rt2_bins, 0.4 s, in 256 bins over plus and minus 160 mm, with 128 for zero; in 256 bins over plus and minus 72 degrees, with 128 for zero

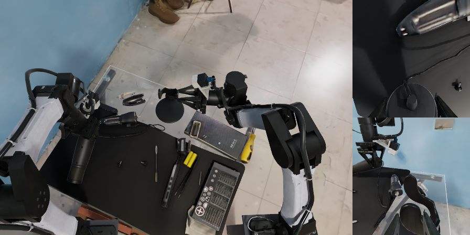R 431 -9 120, 15 99 -7, 99 -15 -2, 28. L 317 302 84, -3 -5 -100, -31 -95 5, 55. Camera 19 8 862, 41 0 -91, -3 -100 -1

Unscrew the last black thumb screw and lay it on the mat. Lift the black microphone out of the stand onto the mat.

0 128 128 128 128 128 128 255 128 140 108 131 138 133 216
